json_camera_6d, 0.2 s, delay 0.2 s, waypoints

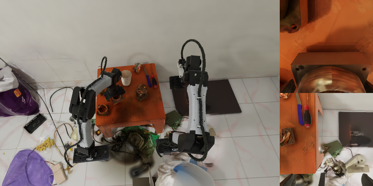R 218 -55 805, -3 1 100, 100 -9 3, 93. L -168 32 1029, 2 49 87, 87 -44 23, 92. Camera 945, -2 -48 -88
{"right": {"position": [0.218, -0.055, 0.805], "rotation": [-0.087, -0.996, 0.006, 0.996, -0.087, 0.029], "gripper": 0.093}, "left": {"position": [-0.168, 0.032, 1.029], "rotation": [-0.496, -0.749, 0.439, 0.868, -0.441, 0.228], "gripper": 0.092}}

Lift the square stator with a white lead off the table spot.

{"right": {"position": [0.218, -0.056, 0.805], "rotation": [-0.079, -0.997, 0.008, 0.997, -0.079, 0.026], "gripper": 0.093}, "left": {"position": [-0.168, 0.033, 1.040], "rotation": [-0.497, -0.752, 0.432, 0.868, -0.444, 0.224], "gripper": 0.093}}
